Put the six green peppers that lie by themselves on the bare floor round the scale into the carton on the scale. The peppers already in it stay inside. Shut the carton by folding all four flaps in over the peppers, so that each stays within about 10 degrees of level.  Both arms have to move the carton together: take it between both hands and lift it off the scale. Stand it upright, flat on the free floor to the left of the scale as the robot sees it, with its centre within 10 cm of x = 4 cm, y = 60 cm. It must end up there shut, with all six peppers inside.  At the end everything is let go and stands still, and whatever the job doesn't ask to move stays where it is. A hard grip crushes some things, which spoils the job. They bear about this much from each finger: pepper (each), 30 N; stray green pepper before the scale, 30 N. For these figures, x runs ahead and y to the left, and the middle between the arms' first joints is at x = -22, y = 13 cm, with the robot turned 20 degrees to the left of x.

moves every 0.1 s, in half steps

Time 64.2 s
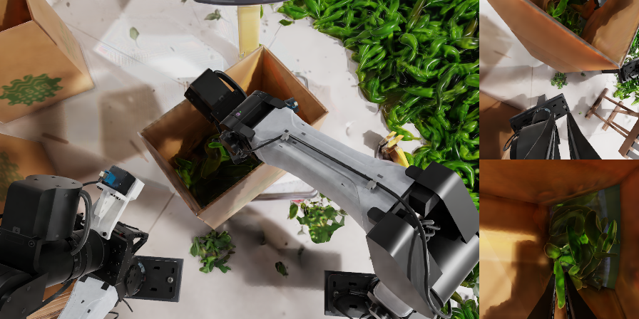C574 R491666311491593535542535416015 L454640257535590524587477457019

R489552496495500505500
R489548496495498503500
R491546494494498501500
R495548493494498501500
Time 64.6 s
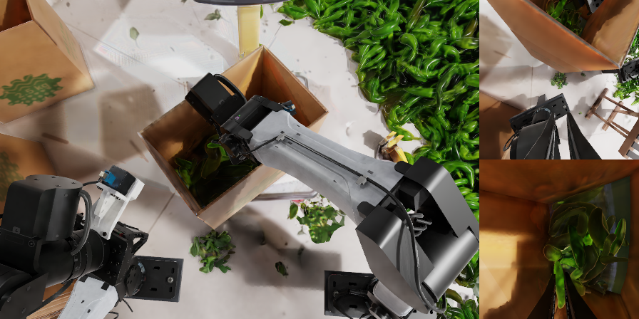C574 R490669312490593536541537416015 L454640257535590524587477457019

R498548491492498500500
R498550491492498500500
R498544491492498499516
R500538490494498499516
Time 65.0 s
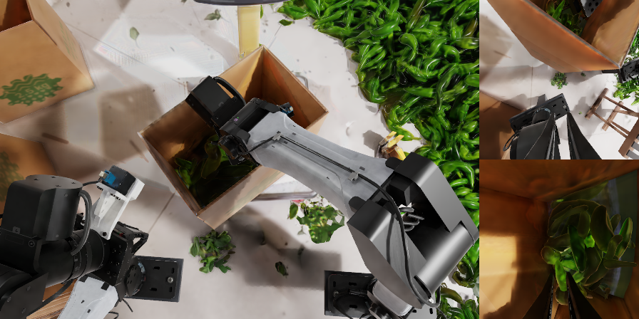C574 R489671312489593536541537416025 L454640257535590524587477457019

R502534488494498499510
R502532488492498499500
R502528488492498499500
R502528490492498499500
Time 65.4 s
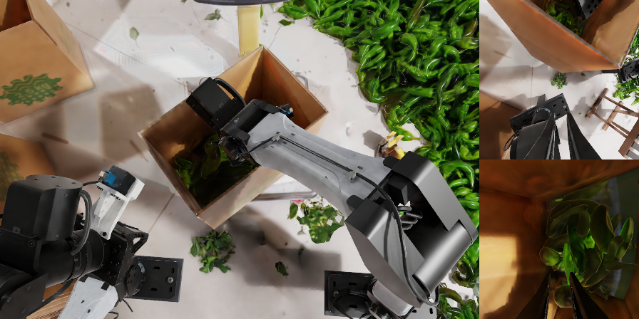C574 R489673312489593535541536416030 L454640257535590524587477457019

R502526490494498499500
R503520493
R501510496
hold
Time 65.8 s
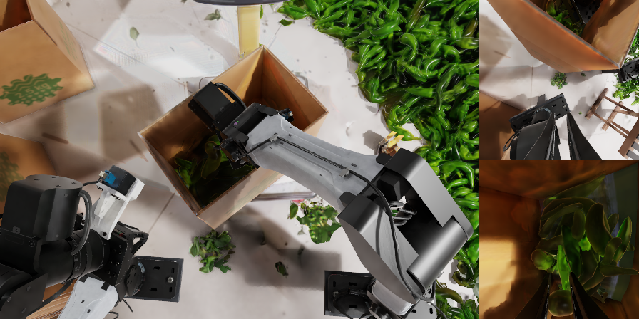C574 R490675311490594533541534416030 L454640257535590524587477457019

hold
hold
R503462496
R503428493
R500380490498500498500
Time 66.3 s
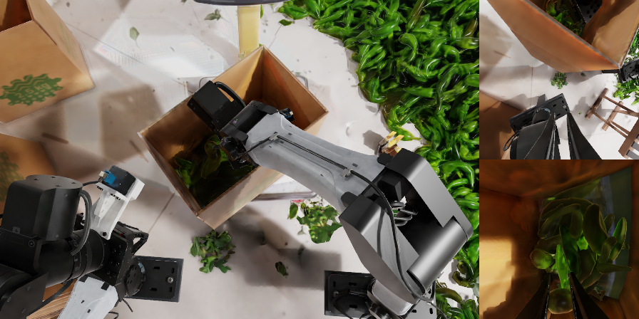C574 R490673310491595531542532415030 L454640257535590524587477457019

R496338491498500498500
R498314487496500497500
R511318476491502492500
R540340459484506489500
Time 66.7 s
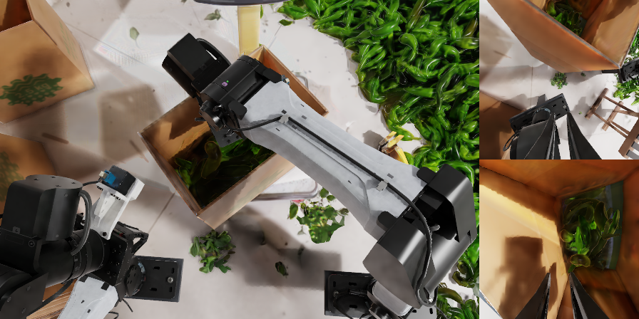C574 R485645313488593534541536416030 L454640257535590524587477457019

R563362445479508484500
R588414435474508485500
R600450433476510487500
R605470438479510490500
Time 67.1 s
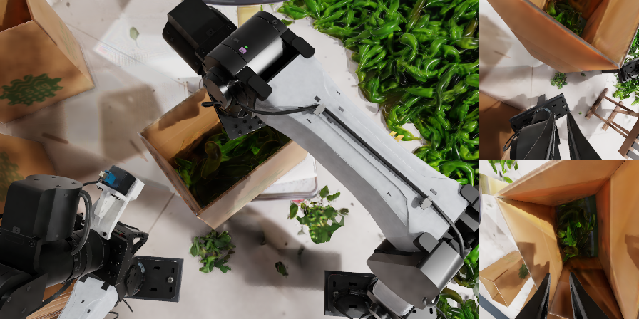C574 R494632308493596526540527412030 L454640257535590524587477457019

R603466440488510498500
R598464443495510505500
R594470446497508507500
R588482454498508510500
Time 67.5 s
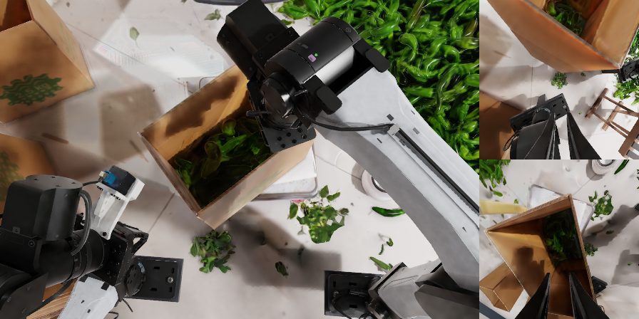C574 R510629300494597522533523409030 L454640257535590524587477457019

R583492459500506510500
R579498460500504510500
R576502463502504513505
R573506467503504515505
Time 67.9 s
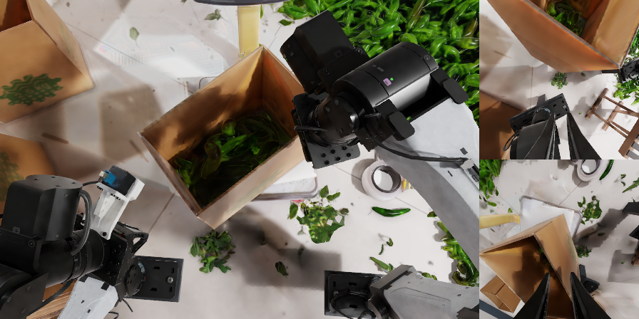C574 R524631294492598520527521406033 L454640257535590524587477457019

R569512468504504513500
R567518470506502513500
R562524473506502513500
R562528475506502513500
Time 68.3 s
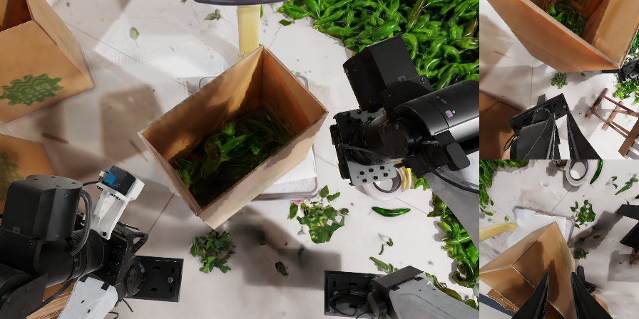C574 R537637289488597519520521404034 L454640257535590524587477457019

R557532478506500511500
R552538481506500511500
R550540483506498511500
R548544485506498511506
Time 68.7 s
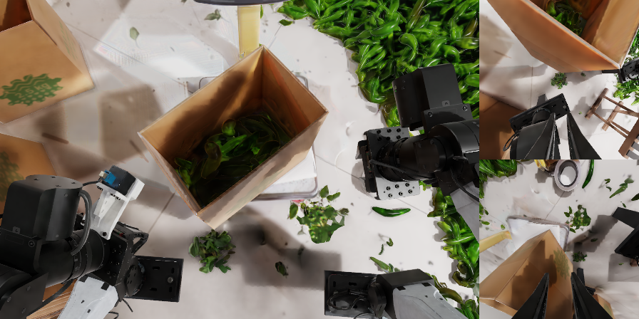C574 R547646285484597518513520403036 L454640257535590524587477457019

R545548488508498510506
R543550490508498510500
R542552492508498510500
R542552496511498508500
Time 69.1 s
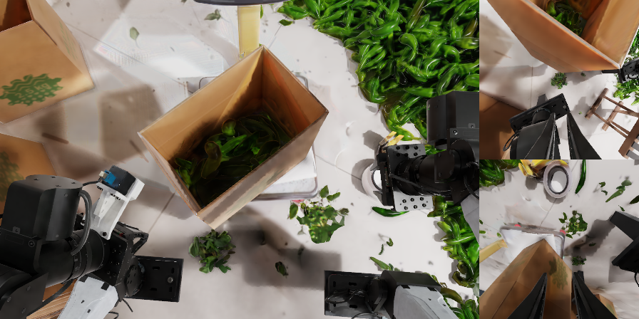C574 R556656282481597517507519402040 L454640257535590524587477457018

R539552497511496508500
R541554498511496506500
R543556500511498506500
R541558500509498506500
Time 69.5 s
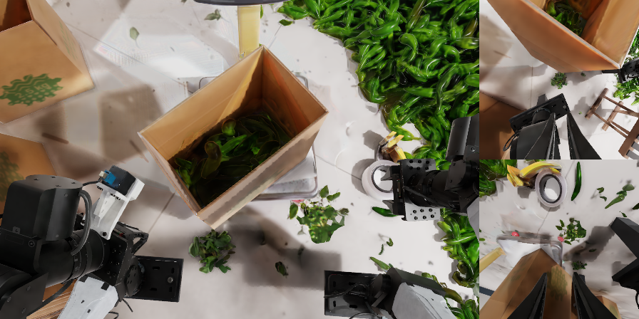C574 R564667279478596518502519402040 L454640257535590524587477457018

R543560500507498505500
R544558502509498506500
R546558503509498506500
R549558501509498504500
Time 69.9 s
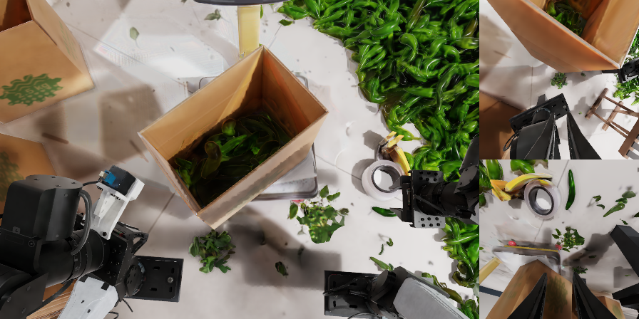C574 R572678277474595518497518402040 L454640257535590524587477457018

R551560501509498504500
R549558501509498504500
R551560499509498504500
R551560499509498504500
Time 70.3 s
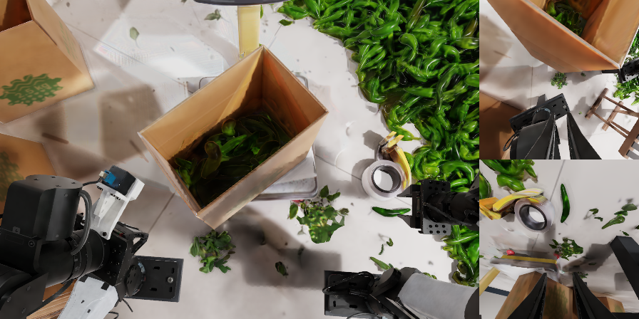C574 R580689275471594518493517402040 L454640257535590524587477457018

R551558499510500502500
R549562501508500501500
R548562505508500501500
R545558509508500501500
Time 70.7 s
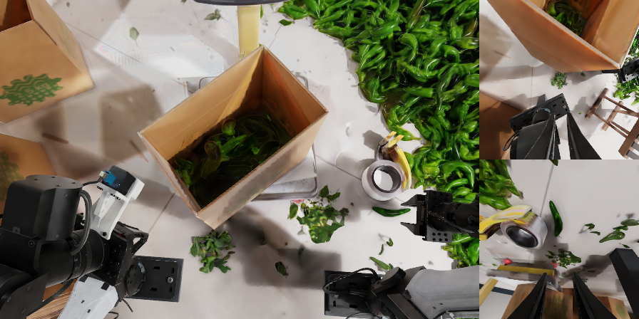C574 R586701272467593517489515402040 L454640257535590524587477457018

R542538516511498498500
R533530520511498496500
R523528521511498496500
R513530517508500500500
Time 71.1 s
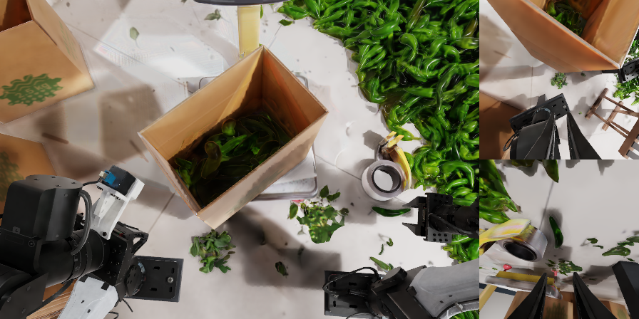C574 R589708273467593519489516402040 L454640257535590524587477457018

R512526514506500499500
R512518514506500499500
R513514515506500499500
R512512512
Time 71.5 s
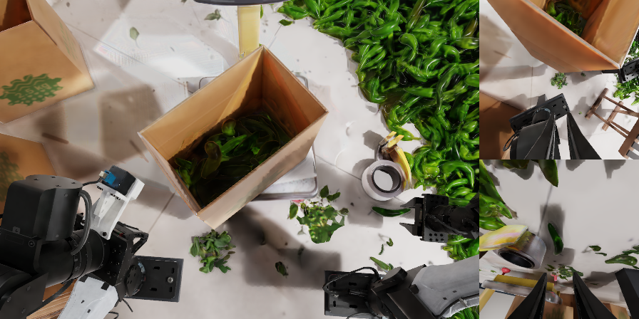C574 R590712273467593520489517402040 L454640257535590524587477457018

R510512512
R506512509
R506510509
R506504509
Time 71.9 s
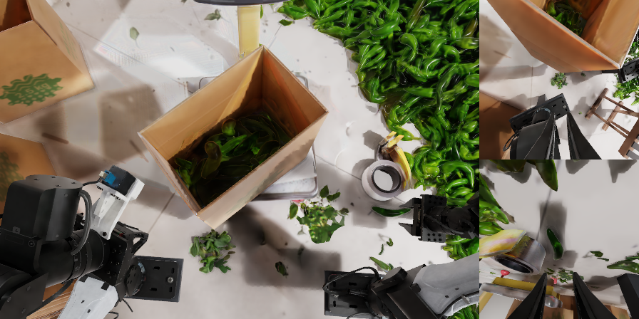C574 R590715274468593520489517402040 L454640257535590524587477457018

R506498509
R504496509
R503494507
R503494507
